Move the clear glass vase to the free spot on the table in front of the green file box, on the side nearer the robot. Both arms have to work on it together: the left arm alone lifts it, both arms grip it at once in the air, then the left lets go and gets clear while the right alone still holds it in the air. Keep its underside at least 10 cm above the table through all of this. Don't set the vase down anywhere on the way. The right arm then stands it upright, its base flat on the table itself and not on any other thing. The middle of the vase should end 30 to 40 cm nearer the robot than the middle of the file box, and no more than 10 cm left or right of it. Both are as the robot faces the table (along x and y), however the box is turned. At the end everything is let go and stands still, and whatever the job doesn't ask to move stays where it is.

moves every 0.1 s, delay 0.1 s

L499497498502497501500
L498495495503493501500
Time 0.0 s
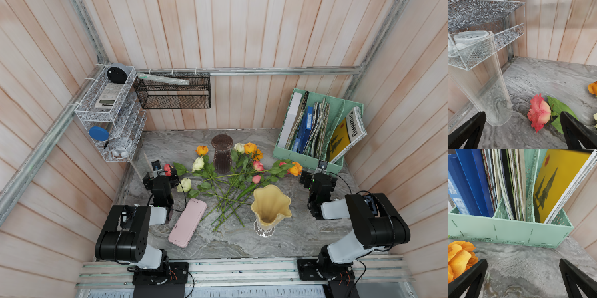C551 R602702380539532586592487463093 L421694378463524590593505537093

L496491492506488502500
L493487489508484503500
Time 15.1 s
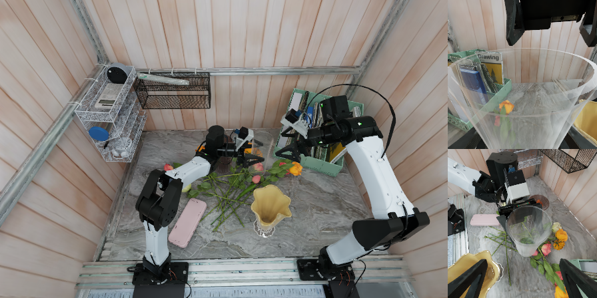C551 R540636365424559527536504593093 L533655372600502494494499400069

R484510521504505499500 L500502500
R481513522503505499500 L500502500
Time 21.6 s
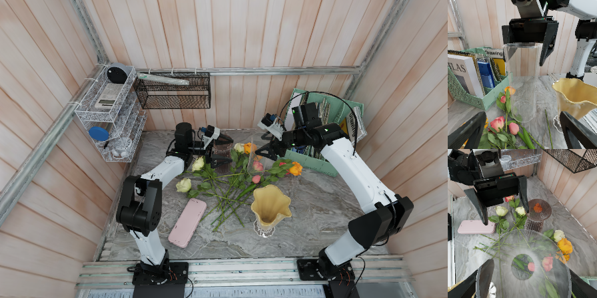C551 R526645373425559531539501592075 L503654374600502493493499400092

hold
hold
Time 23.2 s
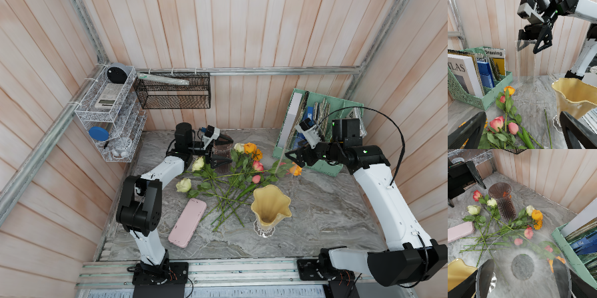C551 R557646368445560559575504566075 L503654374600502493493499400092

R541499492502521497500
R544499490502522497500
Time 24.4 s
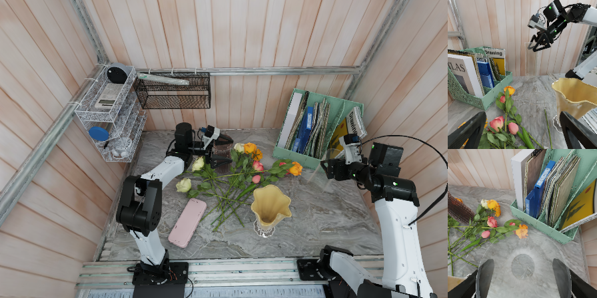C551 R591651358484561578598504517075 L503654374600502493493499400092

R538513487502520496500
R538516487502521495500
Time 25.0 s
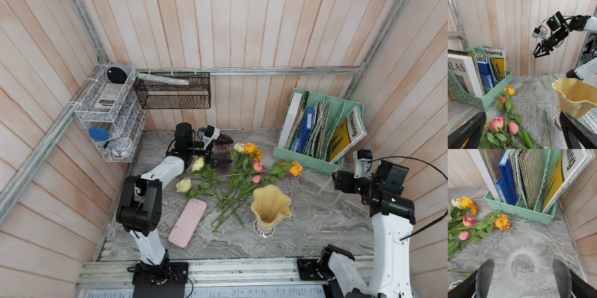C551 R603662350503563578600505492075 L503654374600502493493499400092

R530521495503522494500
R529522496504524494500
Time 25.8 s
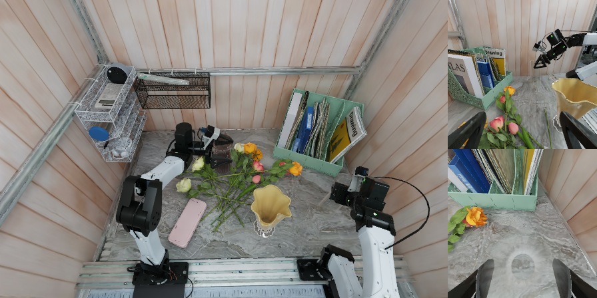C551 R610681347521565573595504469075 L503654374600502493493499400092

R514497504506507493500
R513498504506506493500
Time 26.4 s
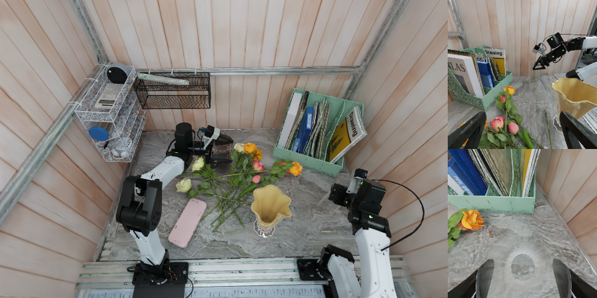C551 R611683348523561576595504468075 L503654374600502493493499400092

R510507498500505495500
R509508497499505496500
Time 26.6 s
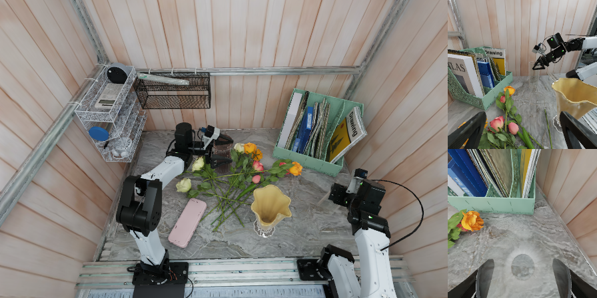C551 R611683349524560576595504468075 L503654374600502493493499400092

R509510496498505496500
R509509496498505496500
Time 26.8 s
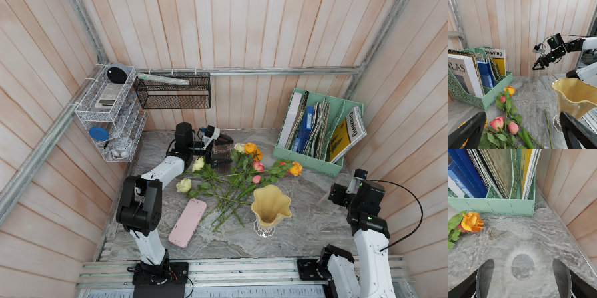C551 R611683349524559577595504468075 L503654374600502493493499400092

R509509495498505497500
R508509495497505497500
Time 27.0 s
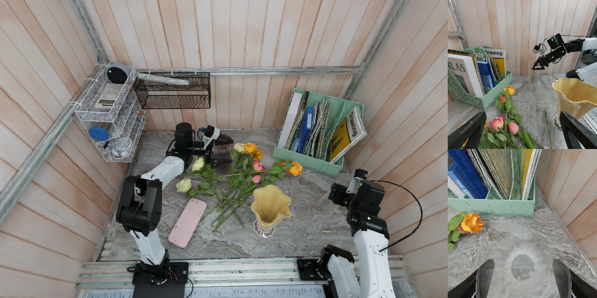C551 R611683349524558578595504468075 L503654374600502493493499400092

R508508495497505497500
R508508495497506497500
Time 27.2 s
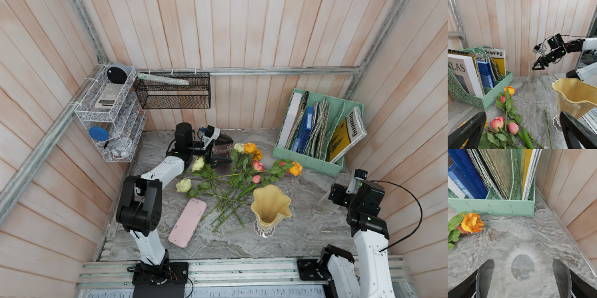C551 R611683349524558578595504468075 L503654374600502493493499400092

R509507495497506497500
R508507495497505497500
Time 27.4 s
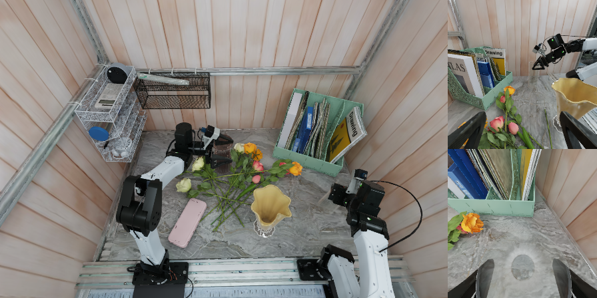C551 R611683349525558578595503468075 L503654374600502493493498400092

R507507495497505498500
R505507495497504498500
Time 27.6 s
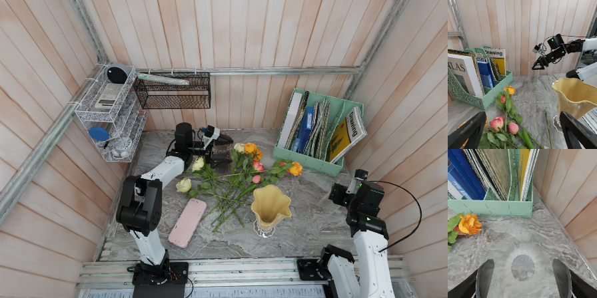C551 R612683349527557578594502466075 L503654374600502493493498400092

R503507495497502499500
R501506496497501500500
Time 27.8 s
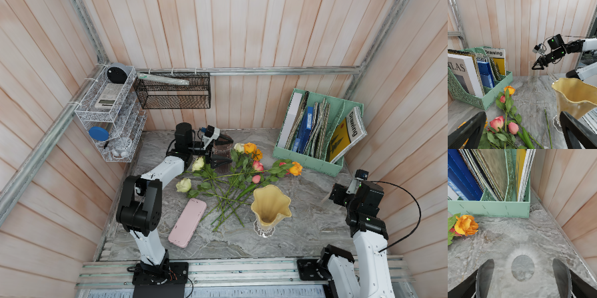C551 R613683349529557577593501464075 L503654374600502493493498400092

R500506496497501501500
R499506497497500501500
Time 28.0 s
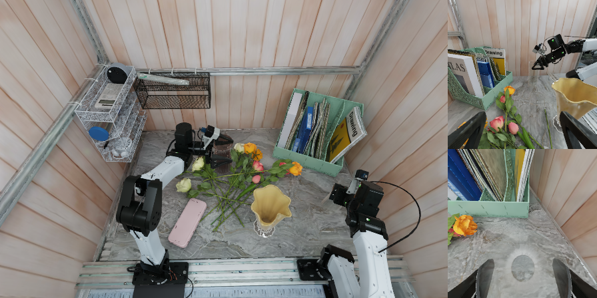C551 R613683349530557577593500464075 L503654374600502493493498400092

R499506497497500501500
R499506497497500501500
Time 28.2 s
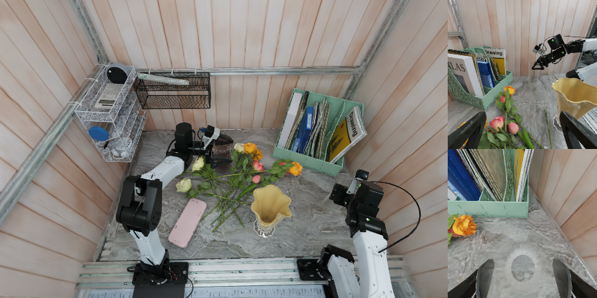C551 R613683349530557577593500463075 L503654374600502493493498400092

R499506497497500501500
R499506497497500501500
R499506497497500501500
R499506497
R499506497
R499505497
R499505497
R499505497498500501518
R499505498498500501518
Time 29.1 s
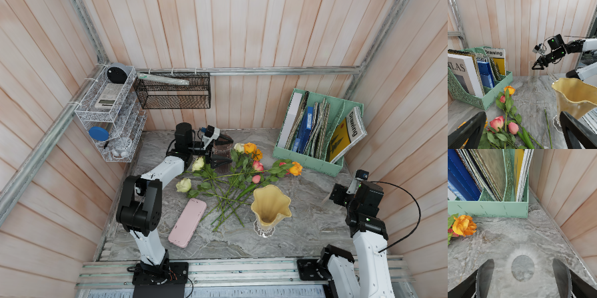C551 R613684348530558576593500463078 L503654374600502493493498400092

R499501500500499500512
R501490507505499499500
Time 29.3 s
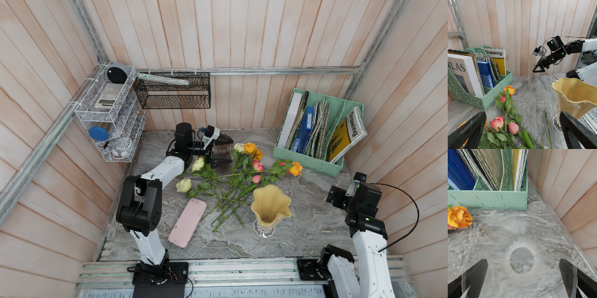C551 R613688346529563572593499463092 L503654374600502493493498400092

R501485509507499498500
R501485509507498498500
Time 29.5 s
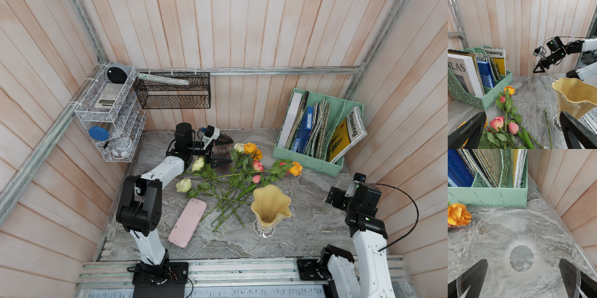C551 R613688346529564571593499463092 L503654374600502493493498400092

R498475502507499498500
R496465495506499499500
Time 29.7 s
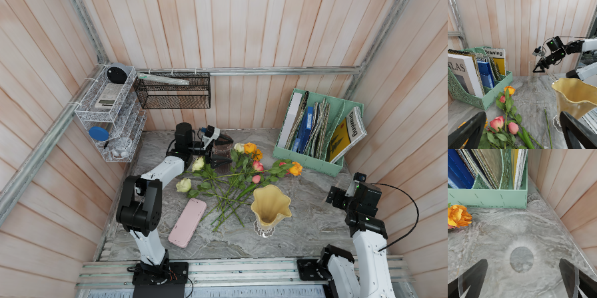C551 R613687346530563572593499463092 L503654374600502493493498400092

R491451484504499499500
R488443474
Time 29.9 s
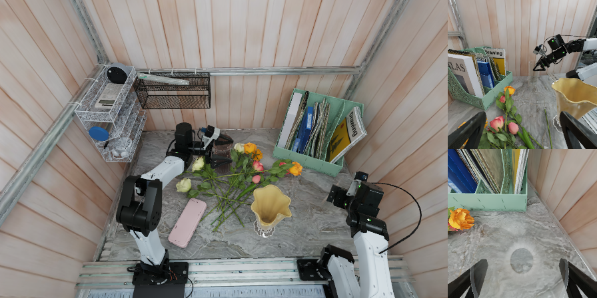C551 R613682346530560574593499463092 L503654374600502493493498400092

R484447469
R484458466496499503500
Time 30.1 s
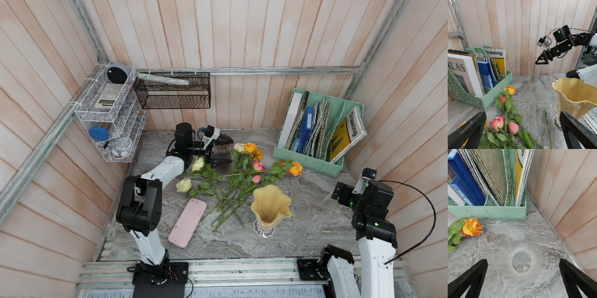C551 R612669343532554578593499462092 L503654374600502493493498400092

R487483473493499504500
R491499482493499504500
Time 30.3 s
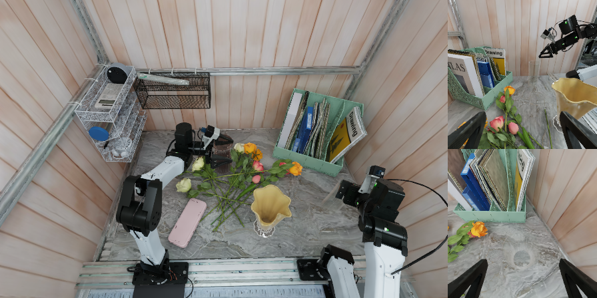C551 R610661339532554578593499462092 L503654374600502493493498400092

R493509489494499503500
R495507493496499502500
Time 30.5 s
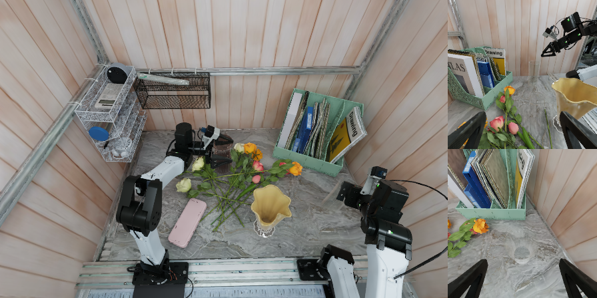C551 R609661336531556576593499462092 L503654374600502493493498400092

R496503496
R497501497
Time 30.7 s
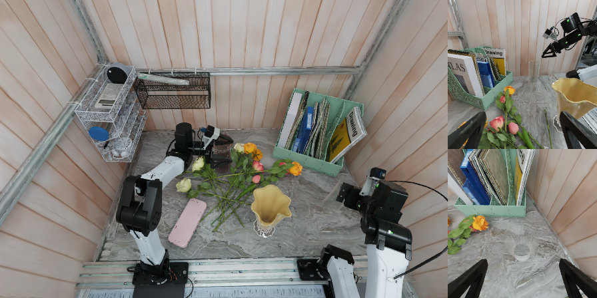C551 R609662336531558575593499462092 L503654374600502493493498400092

R498500498
R498499499
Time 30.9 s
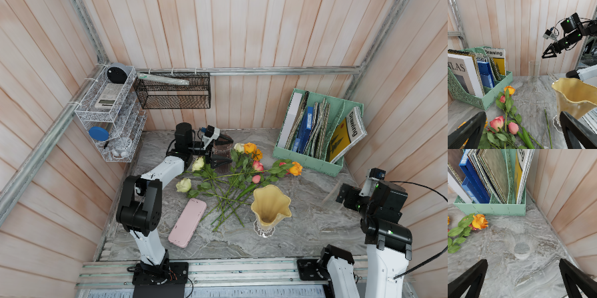C551 R609663335531559575593499462092 L503654374600502493493498400092

R499498499
R499497500
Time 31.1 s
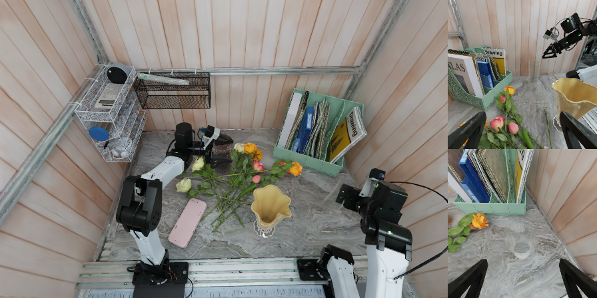C551 R609663335530559575593499463092 L503654374600502493493498400092

R499497501
R499498501
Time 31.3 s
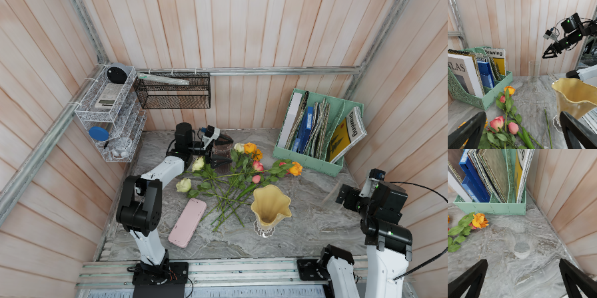C551 R608663335530559575593499463092 L503654374600502493493498400092

hold
hold
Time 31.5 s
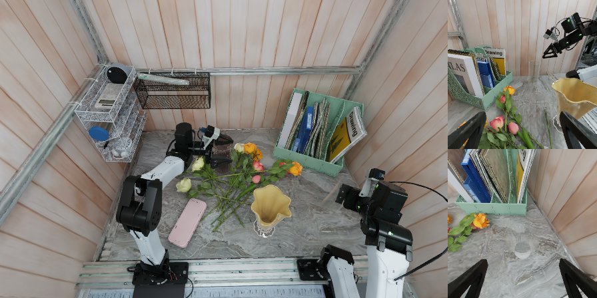C551 R608662335530559575593499463092 L503654374600502493493498400092

hold
hold
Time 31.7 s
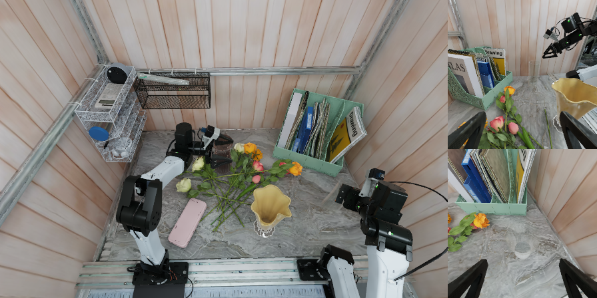C551 R608662335530559575593499463092 L503654374600502493493498400092

hold
hold
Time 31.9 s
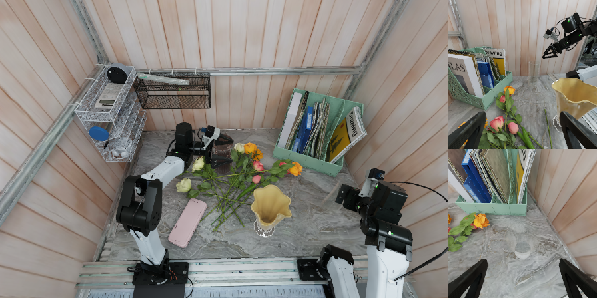C551 R608662335530559575593500463092 L503654374600502493493498400092

hold
hold
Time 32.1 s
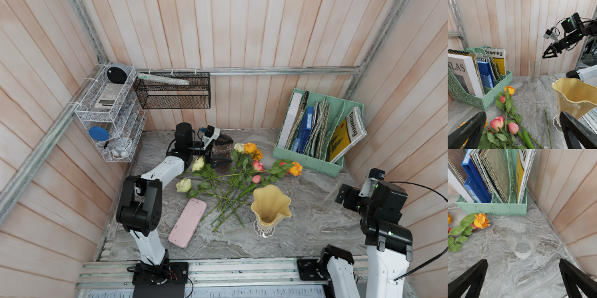C551 R608662335530559575593500463092 L503654374600502493493498400092

hold
hold
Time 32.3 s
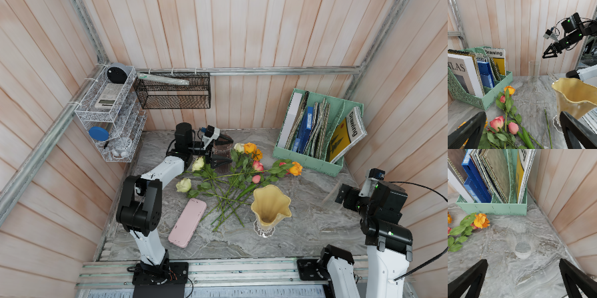C551 R608662335530559575593500463092 L503654374600502493493498400092

hold
hold
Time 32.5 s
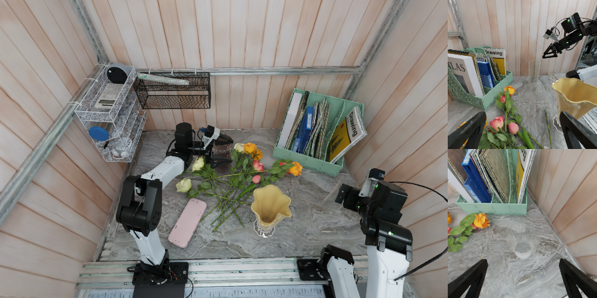C551 R608662335530559575593500463092 L503654374600502493493498400092

hold
hold
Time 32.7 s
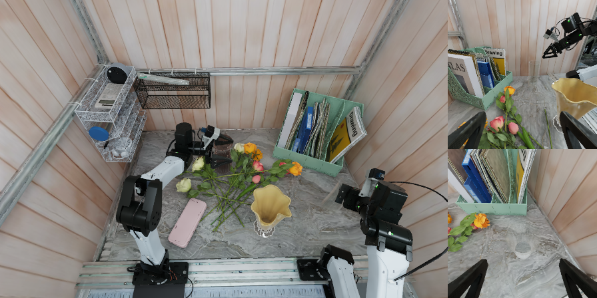C551 R608662335530559575593500463092 L503654374600502493493498400092

done
